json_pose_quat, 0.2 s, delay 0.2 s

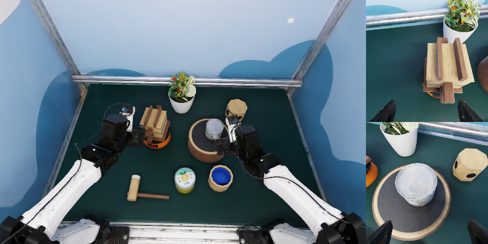R 345 -166 170, 75 22 -62, 29 -96 2, 94. L 355 204 210, 80 -13 -59, -17 -99 -1, 75. Camera -80 7 901, 56 1 -83, 3 -100 1
{"right": {"position": [0.345, -0.166, 0.170], "rotation": [0.056, -0.890, -0.138, -0.431], "gripper": 0.094}, "left": {"position": [0.355, 0.204, 0.210], "rotation": [0.034, 0.888, -0.078, 0.452], "gripper": 0.075}}

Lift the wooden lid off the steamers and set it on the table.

{"right": {"position": [0.366, -0.140, 0.166], "rotation": [0.069, -0.893, -0.155, -0.417]}, "left": {"position": [0.375, 0.166, 0.223], "rotation": [0.041, 0.899, -0.086, 0.426]}}
